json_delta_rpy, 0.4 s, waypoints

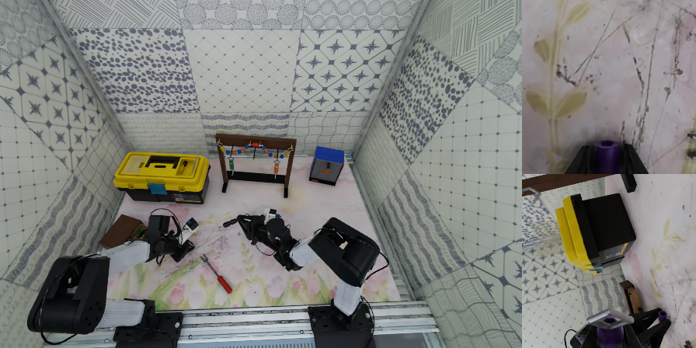R 312 16 120, 64 74 -19, -29 0 -96, 16. L 264 226 14, 37 -37 -86, -71 -71 0, 28. Camera -97 -28 876, 64 -4 -77, -4 -100 2

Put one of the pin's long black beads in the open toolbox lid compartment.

{"right": {"position": {"x": -0.5, "y": -0.3, "z": -0.7}, "rotation": {"roll": 0.0, "pitch": 0.1, "yaw": 0.2}, "grip": 0.02}, "left": {"position": {"x": -10.0, "y": 0.4, "z": 40.0}, "rotation": {"roll": -0.2, "pitch": 0.3, "yaw": 0.4}, "grip": 0.40}}
